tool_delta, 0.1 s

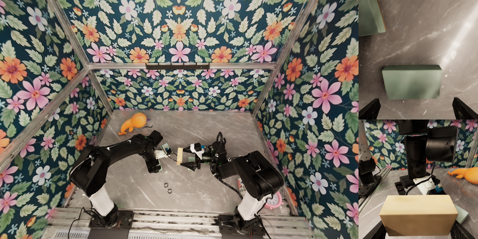R 1 698 365, -100 5 8, 8 2 100, 75. L -168 806 377, 7 100 2, 39 -1 -92, 92. Camera 853, -2 74 67, 100 3 0

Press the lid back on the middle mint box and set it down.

R500500500500500500497 L506494507500499499501
